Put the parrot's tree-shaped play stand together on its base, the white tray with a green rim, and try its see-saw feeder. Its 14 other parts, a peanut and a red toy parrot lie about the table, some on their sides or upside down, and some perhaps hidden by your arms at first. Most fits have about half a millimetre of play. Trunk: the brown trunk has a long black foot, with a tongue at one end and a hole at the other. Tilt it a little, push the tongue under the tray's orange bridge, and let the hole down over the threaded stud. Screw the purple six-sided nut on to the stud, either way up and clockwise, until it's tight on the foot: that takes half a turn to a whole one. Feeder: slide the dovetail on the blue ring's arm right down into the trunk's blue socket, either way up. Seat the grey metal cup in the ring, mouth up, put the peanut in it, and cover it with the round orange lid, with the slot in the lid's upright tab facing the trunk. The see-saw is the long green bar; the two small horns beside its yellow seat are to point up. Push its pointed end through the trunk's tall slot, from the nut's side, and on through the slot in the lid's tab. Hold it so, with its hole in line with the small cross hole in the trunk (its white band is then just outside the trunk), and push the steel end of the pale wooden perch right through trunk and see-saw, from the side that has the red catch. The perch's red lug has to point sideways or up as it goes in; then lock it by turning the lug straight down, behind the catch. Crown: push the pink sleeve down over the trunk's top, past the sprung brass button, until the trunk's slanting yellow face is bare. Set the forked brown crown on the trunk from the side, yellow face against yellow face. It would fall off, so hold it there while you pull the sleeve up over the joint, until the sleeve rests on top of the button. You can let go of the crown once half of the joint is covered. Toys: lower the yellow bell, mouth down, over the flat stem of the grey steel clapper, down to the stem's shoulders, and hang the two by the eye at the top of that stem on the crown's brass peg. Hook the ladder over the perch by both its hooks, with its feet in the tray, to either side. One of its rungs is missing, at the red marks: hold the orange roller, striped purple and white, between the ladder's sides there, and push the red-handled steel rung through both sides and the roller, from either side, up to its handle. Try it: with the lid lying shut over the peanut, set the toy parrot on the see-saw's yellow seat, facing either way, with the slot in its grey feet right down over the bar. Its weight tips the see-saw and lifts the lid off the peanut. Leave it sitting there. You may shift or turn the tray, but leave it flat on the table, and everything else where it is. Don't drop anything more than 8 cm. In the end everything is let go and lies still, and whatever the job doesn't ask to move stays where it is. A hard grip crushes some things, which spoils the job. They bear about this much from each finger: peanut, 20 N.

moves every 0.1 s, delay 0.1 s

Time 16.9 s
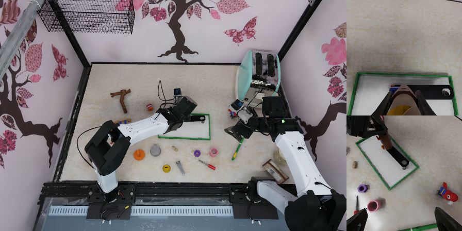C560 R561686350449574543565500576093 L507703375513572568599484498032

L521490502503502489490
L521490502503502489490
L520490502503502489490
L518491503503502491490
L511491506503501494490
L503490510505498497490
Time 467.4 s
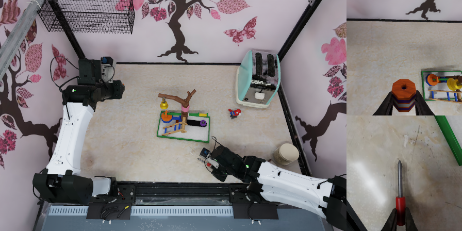C560 R542723314467590527556496583012 L447660375524573564597482485030

R480489508498517500490 L542529499489514484490
R480489507499516501490 L536524498491513486490
R476489509500519502490 L536526496490513485490
R472489510500522503490 L537528494489513484490
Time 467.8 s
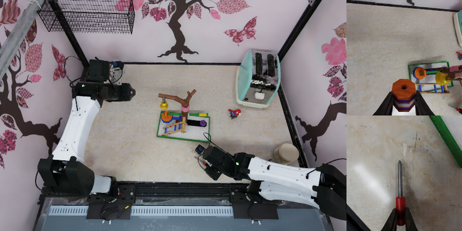C560 R537722315473592527565497576012 L456668375539576552592468478030

R475490510501518504490 L532523494490511486490
R471489511501520505490 L534526492489511485490
R470490511501523505490 L535527489488511484490
R473491509501519504490 L531522489490510486490
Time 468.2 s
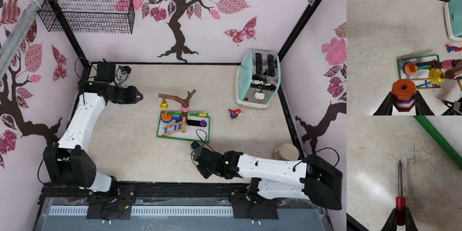C560 R530721316477592530578499563012 L463676374552576539586455475030

R471491510502520504490 L532525487488511485490
R471491510502522505490 L534526485488511483490
R476492508502518503490 L529521486490509486490
R475493508503520504490 L530524483488509485490
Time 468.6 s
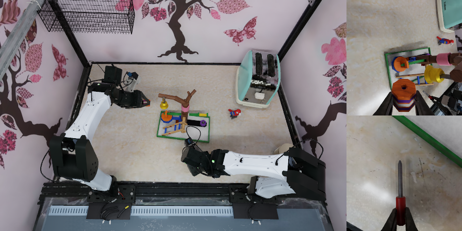C560 R520720318480592534588502548012 L470684372563573526578442475030

R474493509503523504490 L531524482487509483490
R479494508503518502490 L526519485489508485490
R477494509503520503490 L526524482487508485490
R476493509504522504490 L527524482487508485490
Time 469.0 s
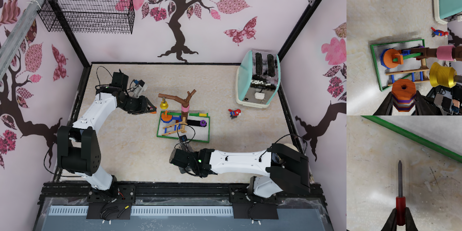C560 R512719320482591538594505534012 L476691368571569514570432478030

R470494509504525504490 L528532478486507486490
R469495509504524505490 L526536478485506488490
R481495508504519503490 L519525482489505490490
R488496509504517503490 L517517485491504490490
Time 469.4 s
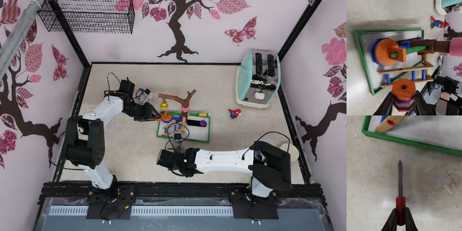C560 R501718322484589543599511512012 L482703363578563501562423486030

R490496510504515502490 L517512484492504490490
R489497510505514501490 L518514481491504491490
R490497509505511501490 L516513482491504492490
R493497509504509500490 L514510484492503493490
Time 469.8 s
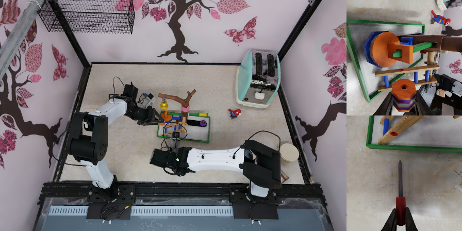C560 R496718324486588546599516498012 L485708361581559496558419489030

R495497510504508500490 L513507487493502493490
R495497511504507499490 L512507487494502494490
R497497511504507499490 L512508487494502494490
R497498511504506498490 L511508486494503494490
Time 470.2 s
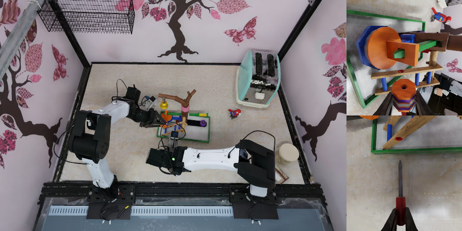C560 R493718326487586548598519492012 L488710360582556494556417491030

R498498511504506498490 L511508486494503494490
R499498511504505498490 L510506487495503495490
R502498509503504498490 L508504488495502496490
R504498508503503497490 L507502489496502496490
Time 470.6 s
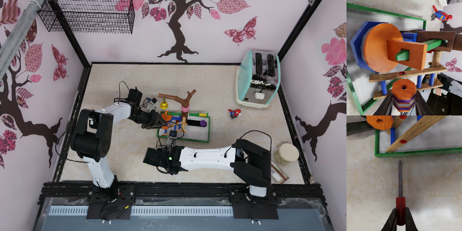C560 R491717327487586550597521489012 L489712359583555493554416492030

R503498508503503497490 L506501489495502496490
R503498508503502497490 L505501488495502496490
R503498507503502497490 L505501488495503496490
R504499506502502497490 L504502489496502497490
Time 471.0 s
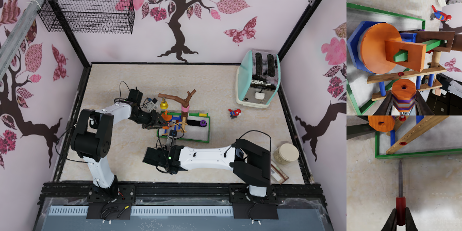C560 R491717328488585551597521488012 L490712358584554492553416493030

R504500504502501497490 L503502492497502498490
R502500502 L501501495
hold
hold
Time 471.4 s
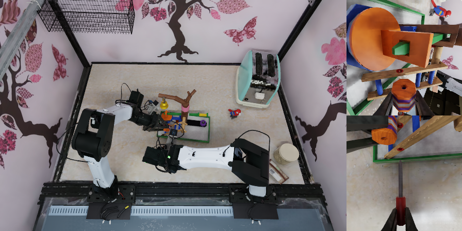C560 R492717329491585552597518487012 L491713356585551489551414495030

hold
hold
hold
hold
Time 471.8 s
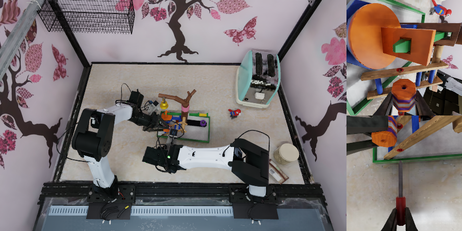C560 R492717329491585553597518487012 L491713356585551488551414495030

L500499502
L500499502
L501499502502499500490
L502499502503499499490
L501499502503499499490
hold
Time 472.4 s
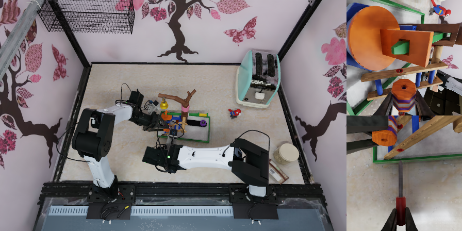C560 R492717329491585553597518487012 L491713356585551489551414494030

hold
hold
L501498499
L501497500
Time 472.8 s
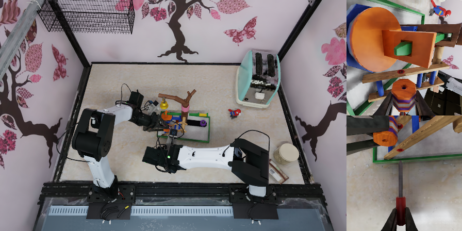C560 R492717329491585553597518487012 L491713356585551490551414494030

L501496500
L500497500
L500497500
hold
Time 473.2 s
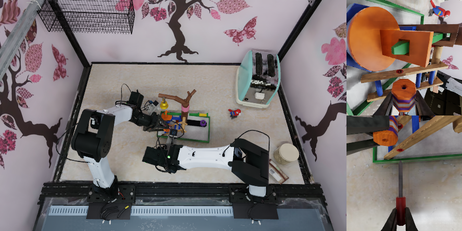C560 R492717329491585553597518487012 L491713356586551490550414494030

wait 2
L502502499
L505503499
L506505499
L506507500
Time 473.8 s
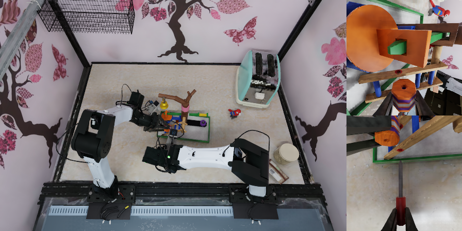C560 R492717329491585553597518487012 L492713356586551490550414493030

L505508501
L505510502
L506512502
L506513502
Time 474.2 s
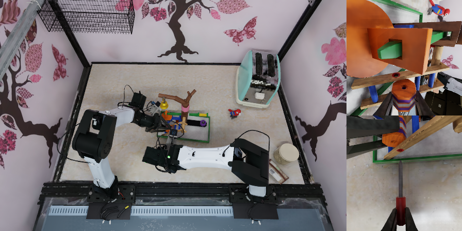C560 R492717329491585553597518487012 L494713355586550490549413492030

L503513502
L501513502
L499513501
L498513500
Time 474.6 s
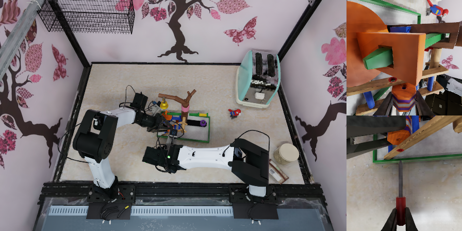C560 R492717329491585553597518487012 L496713356586549491549413491030

L498513500
L498512500
L498511500
L499507501
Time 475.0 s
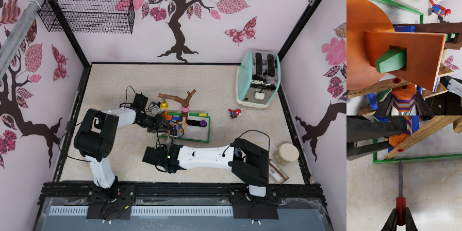C560 R492717329491585553597518487012 L496715355586550490549413493030

L499503501
hold
hold
hold
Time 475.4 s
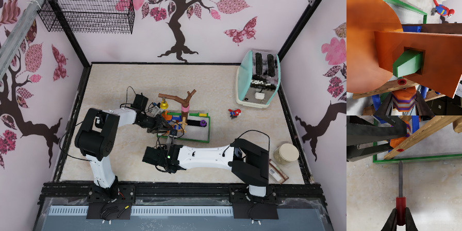C560 R492717329491585553597518487012 L495717356586551490550414493030

hold
hold
L500500500
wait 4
R501500503
R502501506
R502501506
R503502509
R502502510501499499490
R502502508
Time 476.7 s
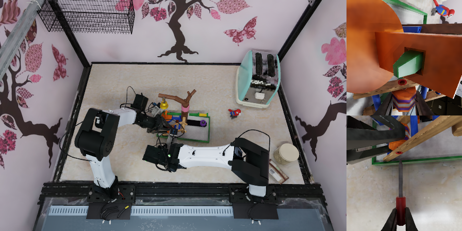C560 R492717331491585552597518486012 L495717356586551490550414493030

R502502506
R501502503
R502502503
R502502503
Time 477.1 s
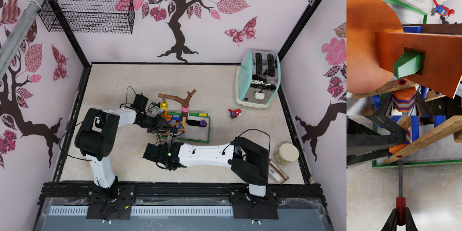C560 R492717332491585553597518487012 L495717356586551490550414493030

R502502503
R502502502
R502502501
R503502500
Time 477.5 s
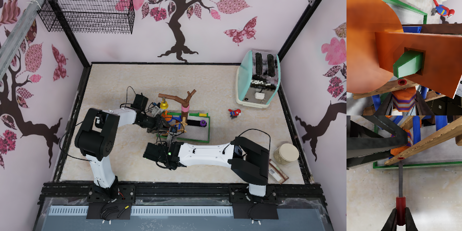C560 R492717332491584553598518487012 L495717356586551490550414493030

R503502500
R503502500
R502501500
hold
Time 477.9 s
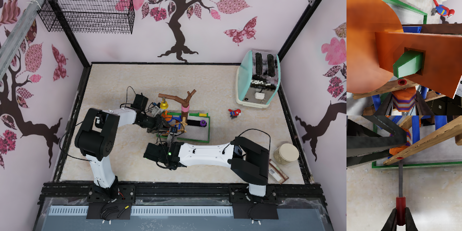C560 R493717332491584553598518488012 L495717356586551490550414493030

hold
R501500502
R500500504
R500500505
R500500506
R499500505
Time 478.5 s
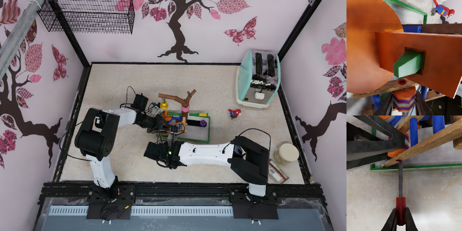C560 R493718334492585553598517487012 L495717356586551490550414493030

R499500506
R499500506
R499500506
R499500506
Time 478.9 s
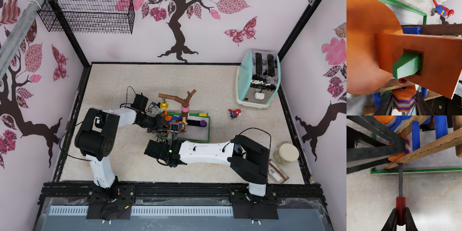C560 R493717335492584553598518488012 L495717356586551491550414493030

R499500506
R499500504
R499500502
hold
